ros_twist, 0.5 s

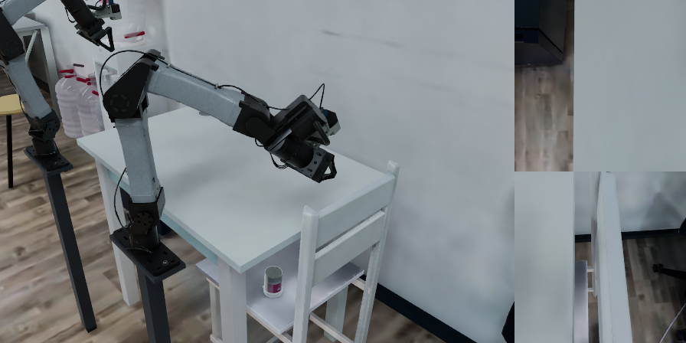R 355 -529 190, 78 -5 -63, -6 -100 1, 57. L 269 354 322, 47 1 -88, 0 -100 -1, 92. Camera -368 -1109 696, 58 65 -49, 74 -67 0

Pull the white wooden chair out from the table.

right_twist: {linear: {x: 0.028, y: -0.027, z: -0.062}, angular: {x: 0.01, y: -0.01, z: -0.01}}
right_gripper: {position: 0.055}
left_twist: {linear: {x: 0.000, y: 0.000, z: 0.000}, angular: {x: 0.00, y: 0.00, z: 0.00}}
left_gripper: {position: 0.092}
